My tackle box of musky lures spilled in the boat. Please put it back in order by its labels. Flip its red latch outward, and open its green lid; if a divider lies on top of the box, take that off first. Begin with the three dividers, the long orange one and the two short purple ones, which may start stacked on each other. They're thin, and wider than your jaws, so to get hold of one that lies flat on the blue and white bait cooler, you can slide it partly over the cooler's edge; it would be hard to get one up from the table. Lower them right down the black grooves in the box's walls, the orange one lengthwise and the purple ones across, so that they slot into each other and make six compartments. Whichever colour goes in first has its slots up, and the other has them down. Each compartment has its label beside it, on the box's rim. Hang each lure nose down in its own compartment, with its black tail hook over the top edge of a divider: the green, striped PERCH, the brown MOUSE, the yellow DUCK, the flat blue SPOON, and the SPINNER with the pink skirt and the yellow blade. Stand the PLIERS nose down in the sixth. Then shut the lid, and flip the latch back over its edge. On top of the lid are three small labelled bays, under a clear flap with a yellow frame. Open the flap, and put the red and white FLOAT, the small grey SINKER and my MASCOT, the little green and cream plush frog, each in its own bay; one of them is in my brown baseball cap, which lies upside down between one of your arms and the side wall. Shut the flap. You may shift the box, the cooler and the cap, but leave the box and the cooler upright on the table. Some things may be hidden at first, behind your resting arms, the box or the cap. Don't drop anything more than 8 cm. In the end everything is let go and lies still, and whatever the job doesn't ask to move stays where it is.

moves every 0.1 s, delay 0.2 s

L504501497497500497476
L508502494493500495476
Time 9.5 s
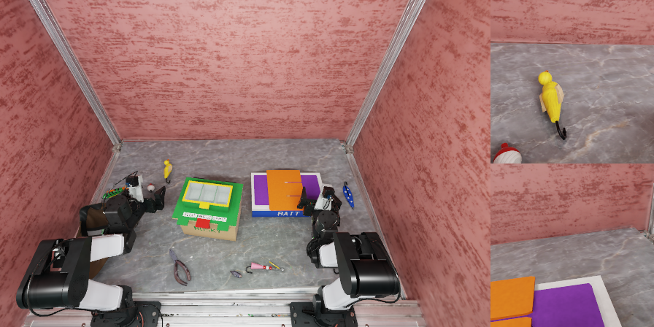C551 R569690371512505599599504488090 L414694374516525595598489486090

L514497489490500491487
L520489486489500488500
L520485485488498489500
L518485485487496490500
L515488484486495494500
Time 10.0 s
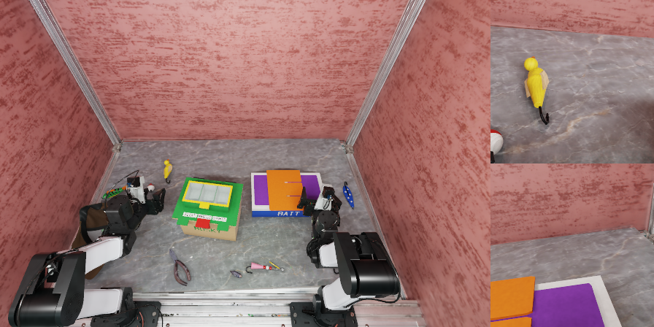C551 R569690371512505599599504488090 L419692370520531593597480485066

L512490482485495497500
L510489481485496502500
L509487481486496506500
L511485479486499511500
L511485477487501514500
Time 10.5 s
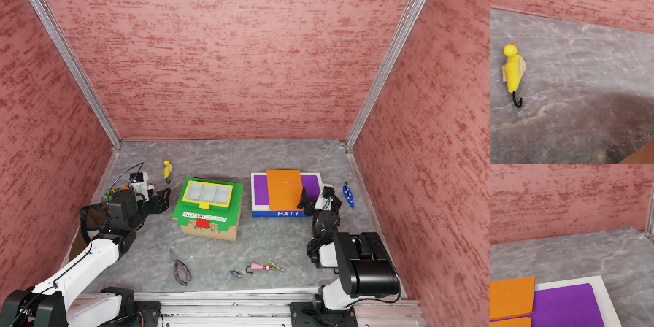C551 R569690371512505599599504488090 L427684364520542588596476490066

L513484473487505517500
L515484470488509519500
L518483465487514520500
L520483462487517520500
L522483454487521518500
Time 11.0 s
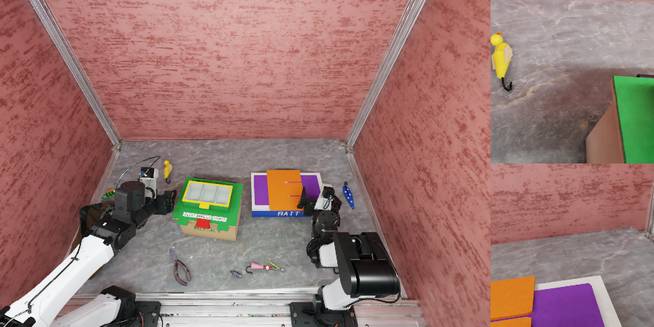C551 R569690371512505599599504488090 L436675356521556580598490482066

L523485449486523517500
L521487441485525514500
L519486436484526512500
L513488442487522509500
L509489450489519506500
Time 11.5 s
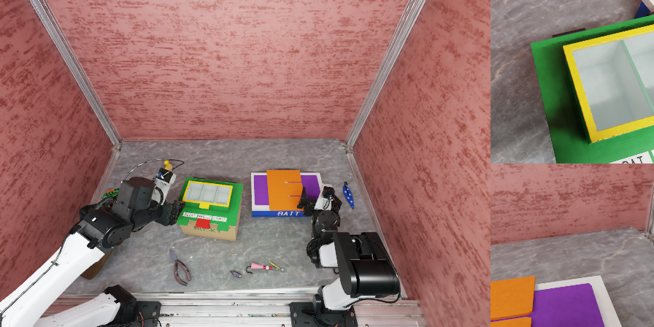C551 R569690371512505599599504488090 L447666340532570564589502454066

L502495467492512504500
L499498480495507503500
L498499489497504502500
L499497492
L500495494
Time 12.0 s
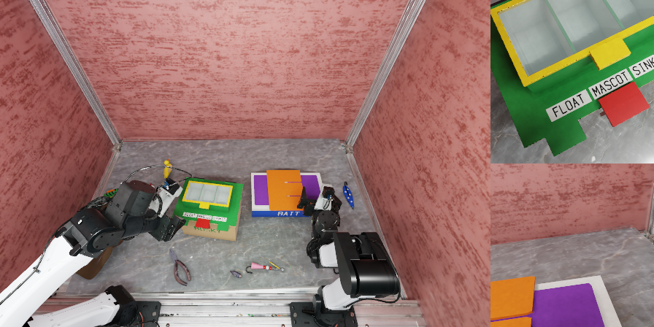C551 R569690371512505599599504488090 L450664329536577552581501442066

L501494496
L501494497
L501496498
L500498499
hold
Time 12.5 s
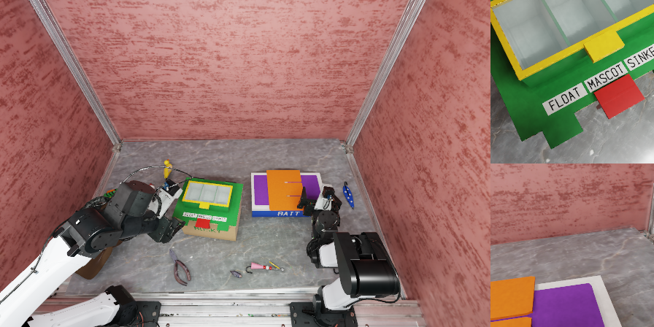C551 R569690371512505599599504488090 L450663328537578551580501440066

hold
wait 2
L504504501495494501500
L507508501490490503500
L517515503482481505500
L522522505477472507500
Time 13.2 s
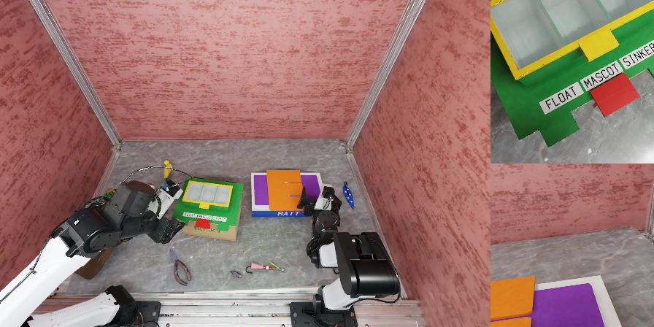C551 R569690371512505599599504488090 L451662327538579549580499440066

L527529504476466510500
L526532501478462513500
L518526498485465512500
L512520498490468510500
L499514499495476508500
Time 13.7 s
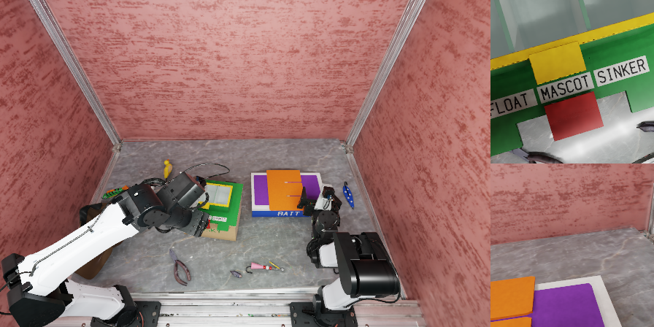C551 R569690371512505599599504488090 L468670328516593532594496465066

L493509500498484506500
L489506501499490505500
L491505501500493505500
L492505501500495505500
L493505502500495505500
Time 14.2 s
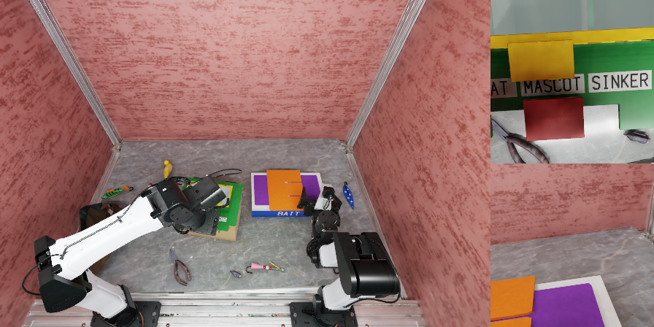C551 R569690371512505599599504488090 L469673327508595530598497481066

L494505501500497504500
L497504501500498503500
L498503500
L499502500
hold
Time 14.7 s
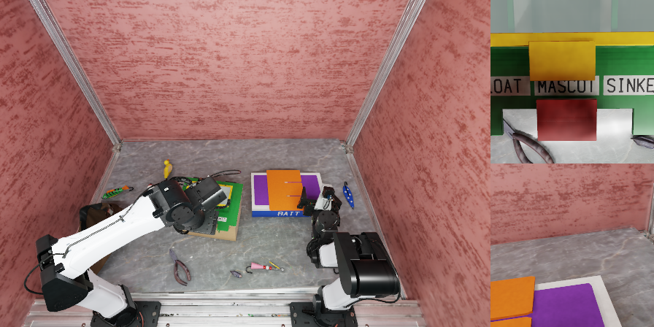C551 R569690371512505599599504488090 L468673327504595531599501486066

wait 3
L501505501
L502508503500500499500
L501516505
L501521508
L501523510
L502522512
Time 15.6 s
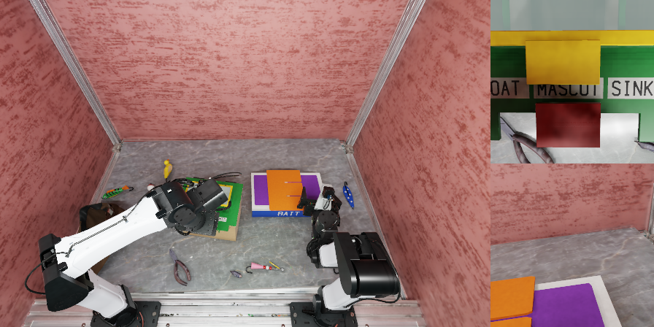C551 R569690371512505599599504488090 L468678327502595530599503486066

L502518511501500498500
L502514509
L502508507
L501505505
L501502504
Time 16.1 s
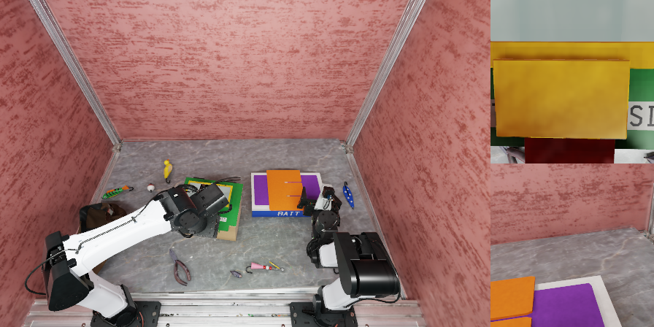C551 R569690371512505599599504488090 L467685330501595530599503487066

L500502503
L499502503
L499502502
L499501502
hold
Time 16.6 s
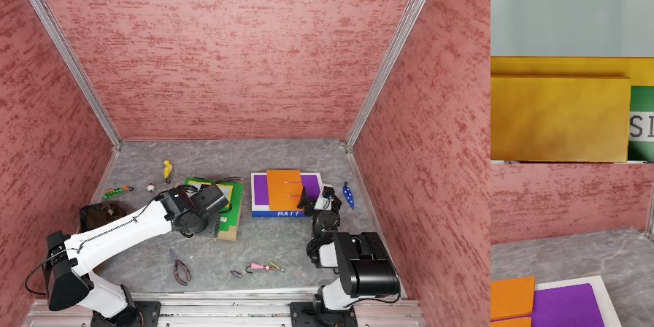C551 R569690371512505599599504488090 L467685331502595531599502487066

hold
hold
L500500499499500500495
L500499499499500500495
L500499499500500500494
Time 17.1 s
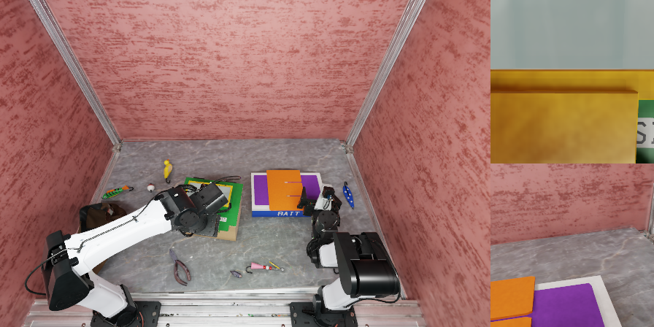C551 R569690371512505599599504488090 L468686331503595530599502486064

L500499500500500500494
L500499500500500500494
L500499500500500500494
L500499500500500500494
L500499500500500500494
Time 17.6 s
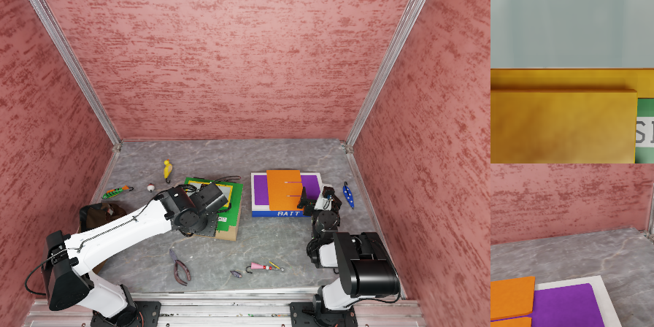C551 R569690371512505599599504488090 L468686331503595530599501486053

L500499500500500500494
L501499500500500499494
L502499500500500499494
L503499500500500499494
L504499499500500498494
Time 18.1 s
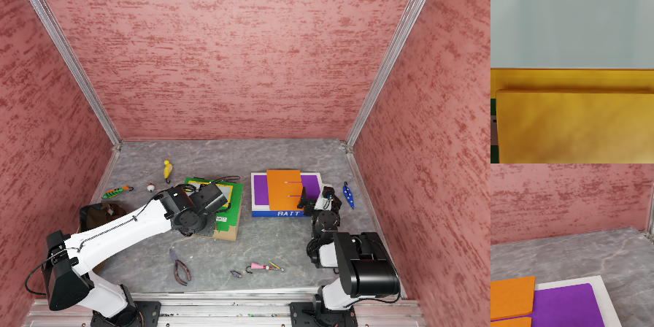C551 R569690371512505599599504488090 L466686331501595530599503487043

L504499500500500498495
L503499500500500498495
L503498502505500498507
L504497504510500497500
L503498503516499496500
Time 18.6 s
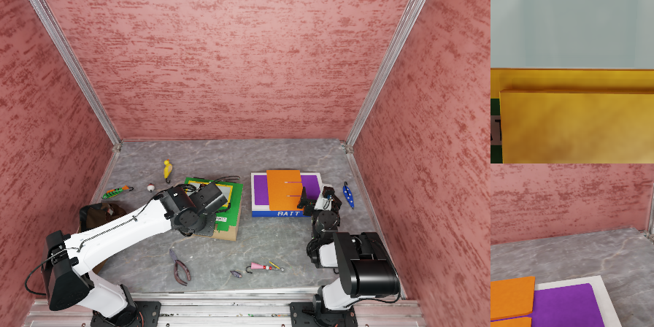C551 R569690371512505599599504488090 L466686331501595530599503487042

L503498501522499496500
L503499500524499495500
L503499500525499495500
L503499500524499495500
L502499500524499496500
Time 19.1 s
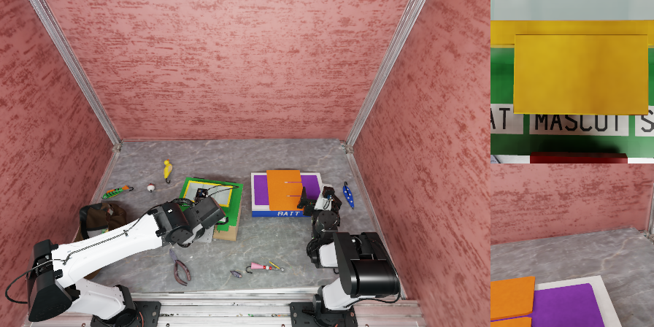C551 R569690371512505599599504488090 L466686330505586551599502487042

L502499499523499496500
L502499499523499495500
L503500498522499495500
L503500498521499495500
L502500498520499496500
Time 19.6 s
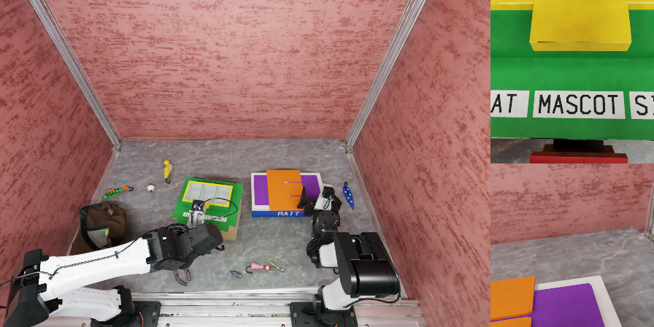C551 R569690371512505599599504488090 L466687329508568573599502488042

L502501497519500496500
L502501497517500496500
L502501497516500496500
L502501497514500496500
L502501497513501497500
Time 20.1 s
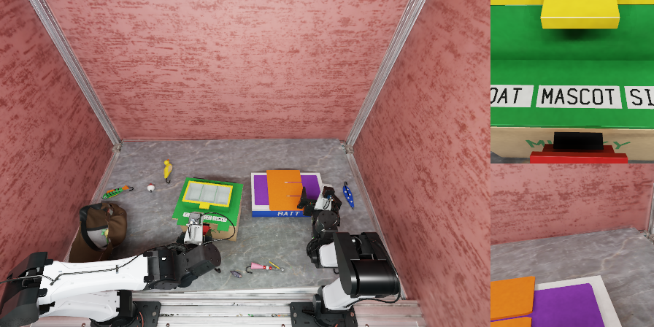C551 R569690371512505599599504488090 L466688329509549587599502489042

L502502497512501497500
L502502497512501497500
L502502497510501497500
L502502497510501498500
L501503497507501499500
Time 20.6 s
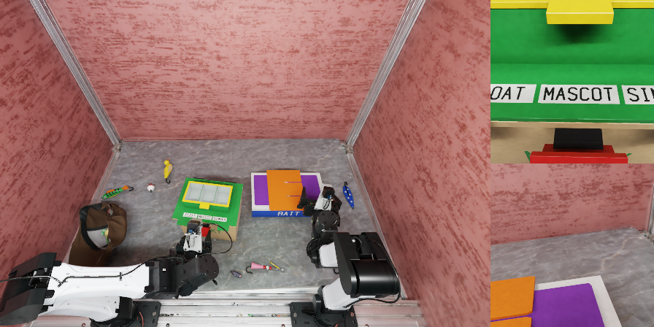C551 R569690371512505599599504488090 L466689328510535593599501489042

L501504497506501500500
L501504497504501500500
L501504497
L501503497
L501503497
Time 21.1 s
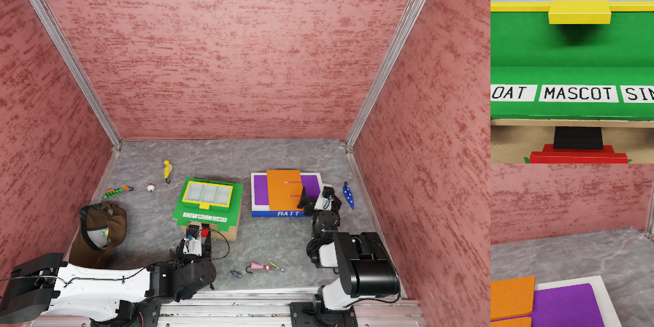C551 R569690371512505599599504488090 L466689328511528595599501488042

L501503497
L501503497
L501503497
L500503498
L500503498
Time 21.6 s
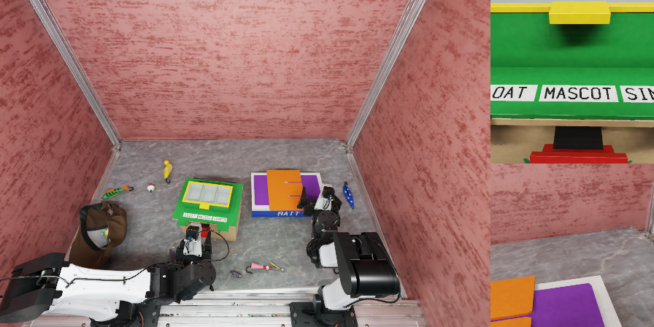C551 R569690371512505599599504488090 L466689328511527596599501489042

L500503499
L500503499
L500502499
L500502499
L500502499
L500502499
L500502499
L500502499
L500502500
hold
L500502500
hold
L499502500499501501514
L499502500499501501514
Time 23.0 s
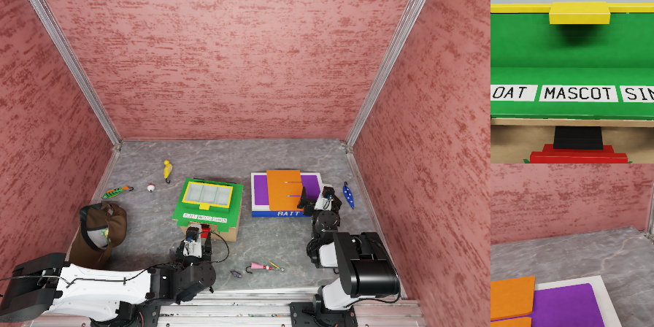C551 R569690371512505599599504488090 L466690328511526596599501488042

L497499498500499501509
L492493498503496501500
L491488492504495500500
L491483488505495499500
L500480486508495498500
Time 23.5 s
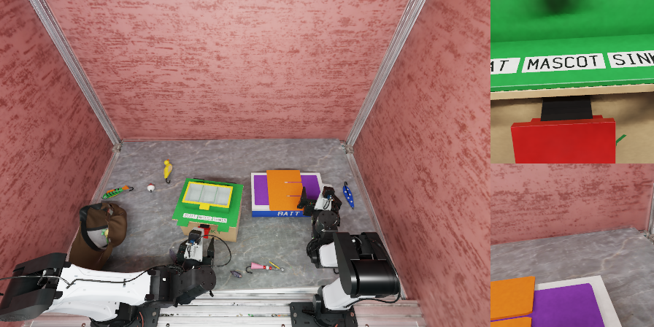C551 R569690371512505599599504488090 L467694324515533593598506482055

L507480485512496498500
L525486491511495499500
L540490498509495500500
L539484513505492494500
L530478522503490489500
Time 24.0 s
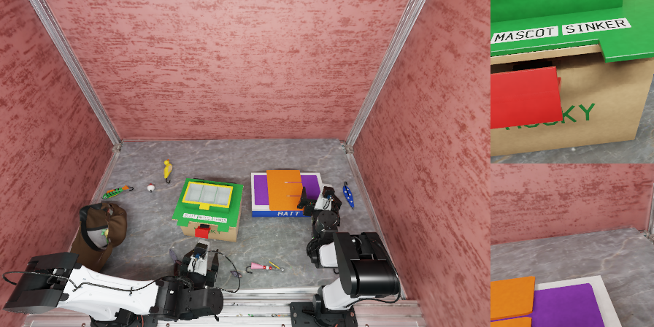C551 R569690371512505599599504488090 L475695316517532593597511478055

L513477521503491489500
L505482517504492492500
L501487510504495495500
L500489509504495496500
L500488509504495496500
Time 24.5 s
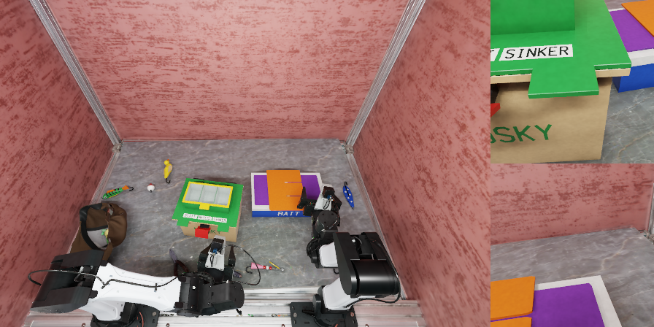C551 R569690371512505599599504488090 L483693319515532594598505482055

L499488509505495496500
L499488508505495497500
L499490506504496498500
L499493504503497499500
L498496502
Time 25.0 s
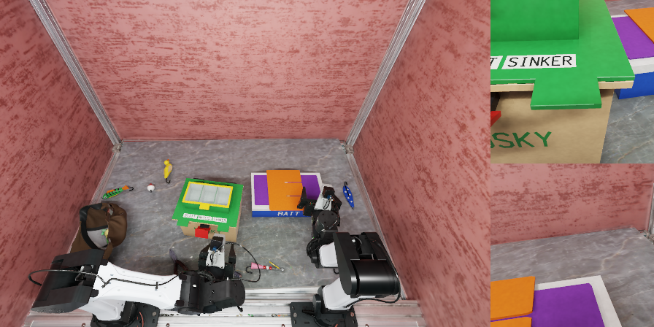C551 R569690371512505599599504488090 L484691321514530595599502485055

L498499501
hold
hold
hold
hold
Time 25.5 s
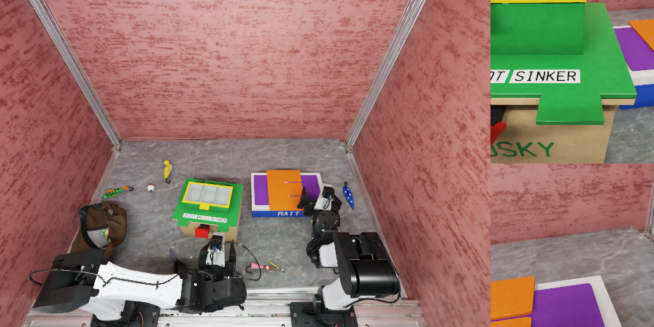C551 R569690371512505599599504488090 L483690321512528595599501487055

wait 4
L501501502500501500495
L503501504500501499495
L504501509500501499494
L503503511499502500494
L503505514499502501494
L504506514499503502494
L505506512499504502494
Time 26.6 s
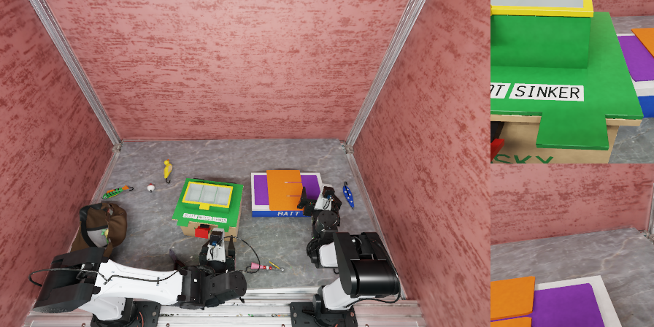C551 R569690371512505599599504488090 L483689326510527596599499489045

L505506510499504503494
L505505505499504503494
L504503501499504503494
L503498498499504503494
L503493498498504502495
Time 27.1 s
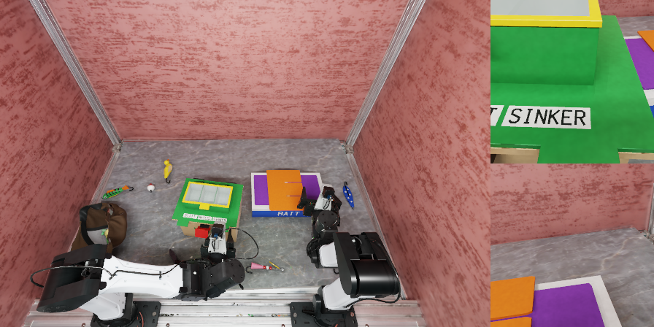C551 R569690371512505599599504488090 L483689330510527596599501490036

L503485499498504503495
L503477501498504503507
L504468503498504502500
L505461506498503501500
L505453510499503500500
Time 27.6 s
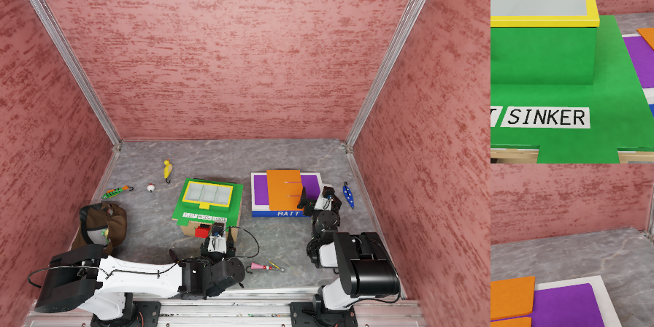C551 R569690371512505599599504488090 L484687330510529595599502488036

L505448514
L505443520499502499500
L504442524499502500507
L504442530
L505445533498504500507
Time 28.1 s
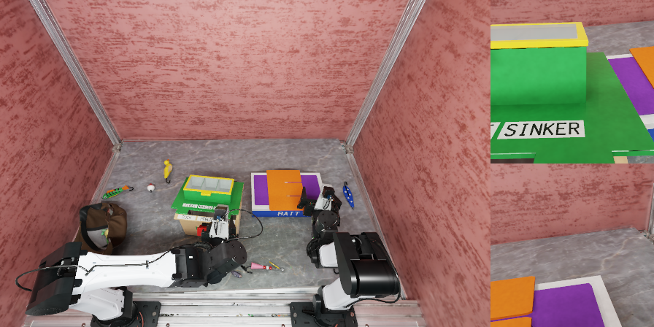C551 R569690371512505599599504488090 L486671337510532594599502488032

L507450539498504501500
L508455545498503501507
L509465548498503501500
L510472549498504501507
L511481546498505502500
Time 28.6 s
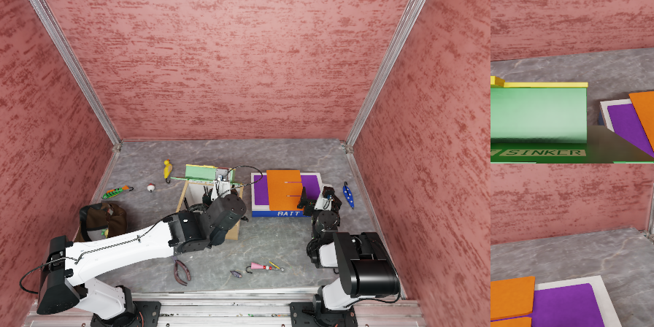C551 R569690371512505599599504488090 L488652354510535593599500490028

L512486544498505501507
L512492539499505501500
L512495535499505501507
L512498530499505501500
L512498526499506500507
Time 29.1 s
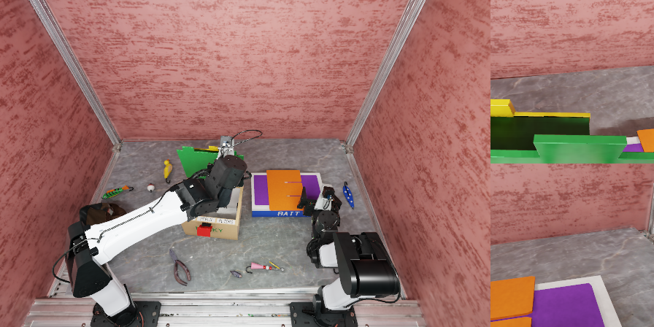C551 R569690371512505599599504488090 L489648372508537592600501491024

L511499520499505500500
L510498515500505500507
L509497509500505500500
L509496504501505500507
L508495501501505499500
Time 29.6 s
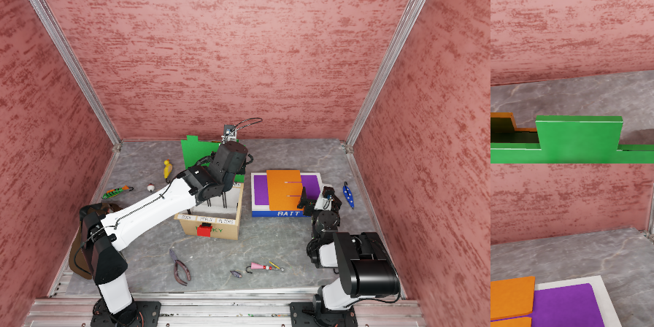C551 R569690371512505599599504488090 L490649381508539592600502490020

L508495500501504499507
L508495500501504499500
L508495500501504499507
L507495500501503499500
L505496500501502499507
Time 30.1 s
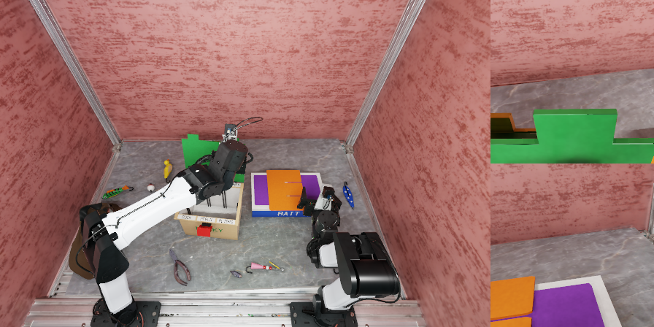C551 R569690371512505599599504488090 L491649381510540591599503488015

L504497500
L503498500501501499507
L502498500
hold
hold
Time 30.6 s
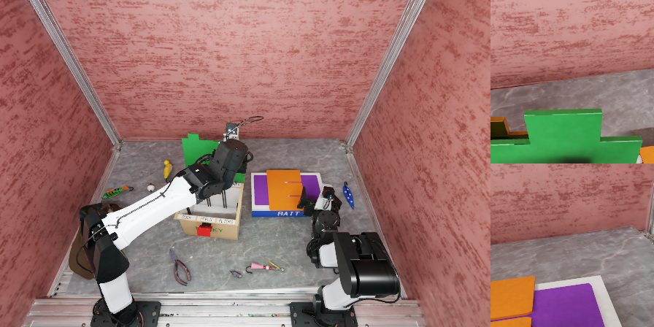C551 R569690371512505599599504488090 L492648381512539591599502486011

hold
hold
R497504504496499498460 L498498490
R494508508492498495460 L495494481
R489507516488497491463 L493490474
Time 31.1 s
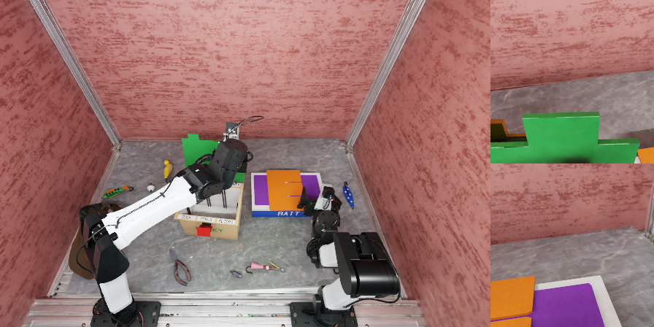C551 R569690371512506599599504488072 L492648381512538592599502486011

R485502522487495487484 L492485467
R482501523485494485492 L490484474
R483505520482494484500 L488488483501497499500
R483508516480495484500 L487496491500496499500
R484508513479495484500 L488500494499497500500
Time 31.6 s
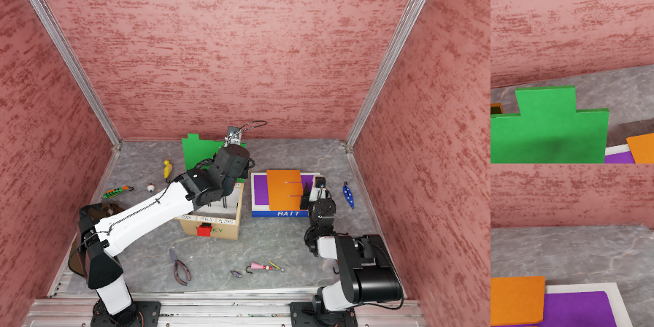C551 R564689379507517598599491494036 L493644374514538592599502484011

R485506510479495485500 L490500494
R487505508479495486500 L490498494
R488504505479496488500 L491497494
R489503503479496489500 L494496496
R490503501478497491500 L497497498
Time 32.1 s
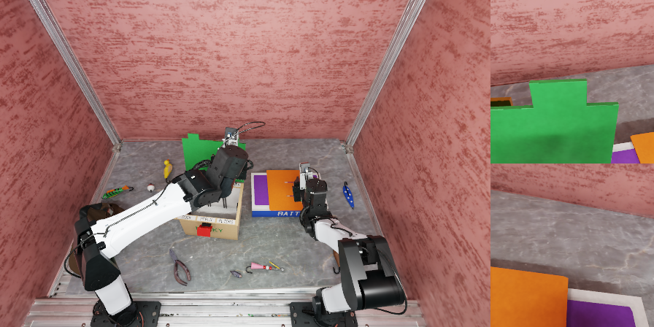C551 R557688385504537593597476506036 L491645373512539591599502486011

R491504500478497492500
R492506499476498494500 L501502500
R492511498475499496500 L502502500
R493513497473501499500 L502502500
R492513496473503502500 L502502500
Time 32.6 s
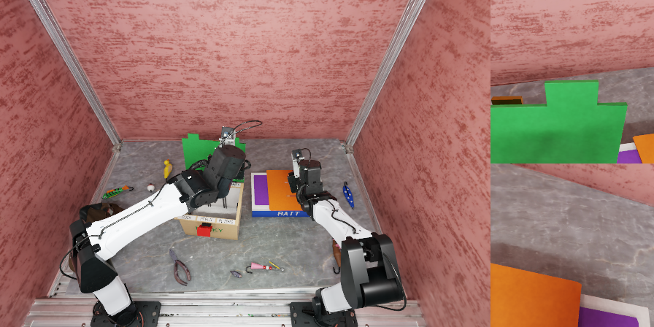C551 R553684389503555584595471515036 L490644373511538592599501487011

R491511497473506507500 L501502500
R490510497473508510500
R487510499473511515500
R484509500474514518500
R485507500478514518500
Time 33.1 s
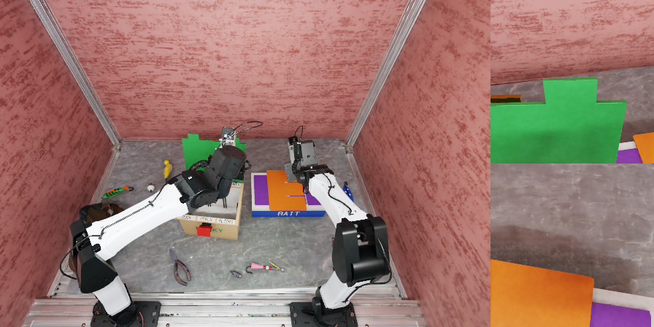C551 R550683394503574567597482515036 L490644372512538592599502487011

R487506498482514517500
R491507493486510512500
R495507491490506507500
R497508491492503504500
R498507493494502503500
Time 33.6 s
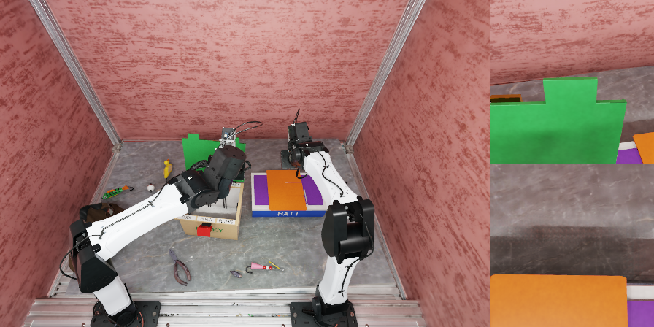C551 R546682396498584555600500503036 L490644372512538592599502487011

R498505496496501502500
R498504498497501502500
R498503499
R499502499
hold
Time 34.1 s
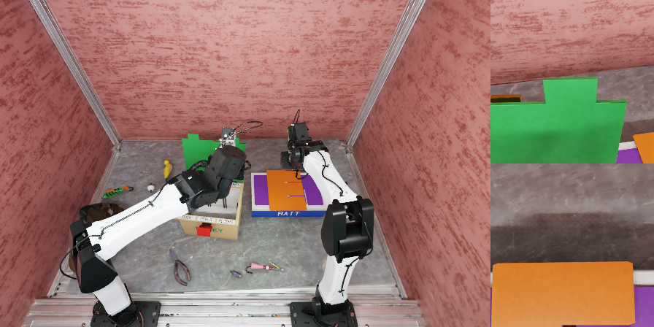C551 R545684395497586551600502502036 L490644372512538592599502487011

hold
hold
hold
R499504505499500499504
R498508510497500499500
R497517519495499498500
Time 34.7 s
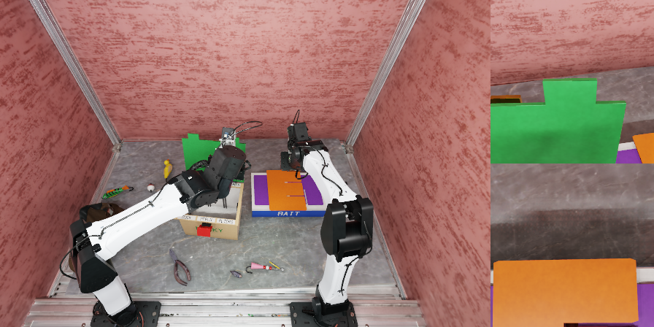C551 R545684395497586550600503502037 L490644373512538592599501487011

R496525523493499498500
R495529525492499498500
R495530525491499498500
R495528524491499498500
R496526522492499498500
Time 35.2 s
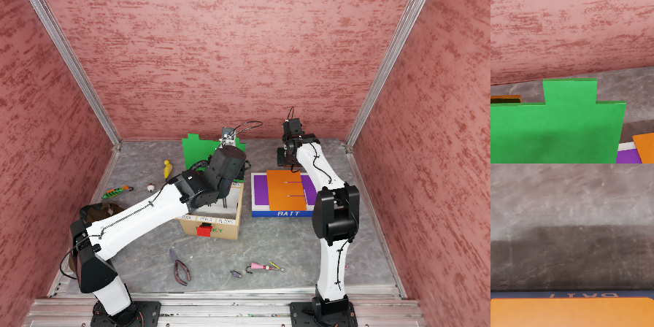C551 R543693406497589545600502502039 L490644373512538592599501487011

R497526512492499498500
R499526504492499498500
R501525497492499497500
R502523496493499498500
R502518495495499498500
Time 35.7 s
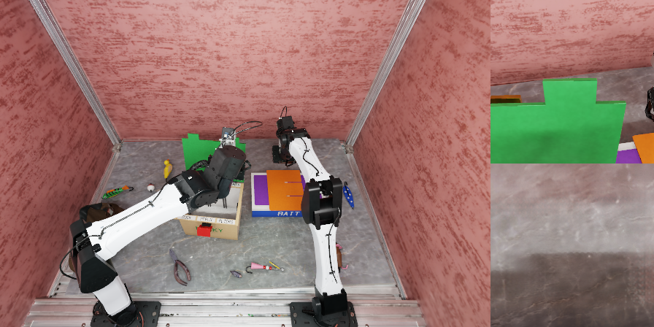C551 R541702414498593538600501502039 L490644373512538592599501487011

R501514496496499498500
R501509495
R501509493
R501509490
R501508487
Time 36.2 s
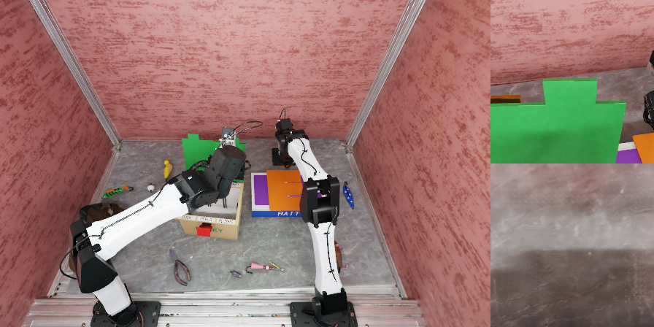C551 R541705413499594535600501502039 L490644373512538592599501487011

R501502487
R500491489
R499484489504499500500
R498483489504499500500
R498485491504499500500
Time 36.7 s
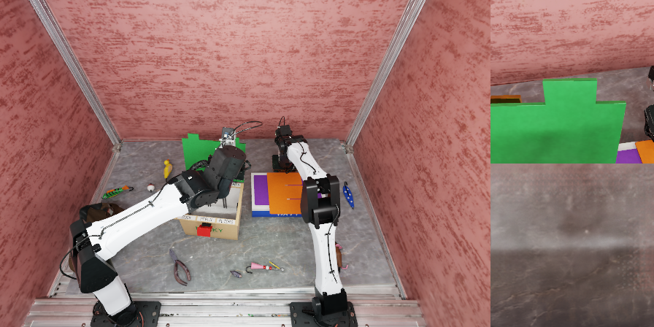C551 R542711408500595530600500502039 L490644373512538592599501487011

R497489492503499500500
R497489495
R498489496
R498481498503499500500
R497472501505499500500
